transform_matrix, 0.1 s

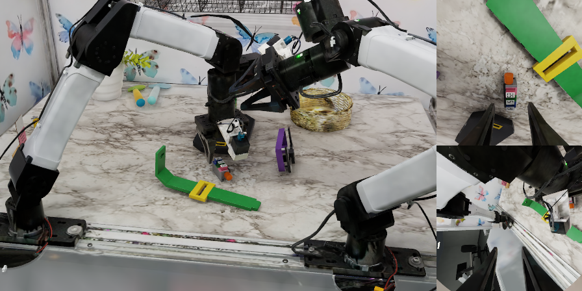R 122 -78 252, 8 87 -49, 29 -49 -82, 38. L 253 -26 53, 0 -1 -100, -50 87 0, 47. Camera -722 -154 617, 87 12 -48, 14 -99 0
right matrix: 0.954 0.289 0.077 0.122 0.079 -0.489 0.869 -0.078 0.289 -0.823 -0.489 0.252; gripper: 0.038
left matrix: -0.866 -0.500 -0.003 0.253 -0.500 0.866 -0.006 -0.026 0.005 -0.004 -1.000 0.053; gripper: 0.047

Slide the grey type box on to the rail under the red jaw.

right matrix: 0.957 0.282 0.070 0.123 0.083 -0.495 0.865 -0.077 0.279 -0.822 -0.497 0.249
left matrix: -0.870 -0.492 -0.004 0.247 -0.493 0.870 0.003 -0.028 0.002 0.004 -1.000 0.054; gripper: 0.050
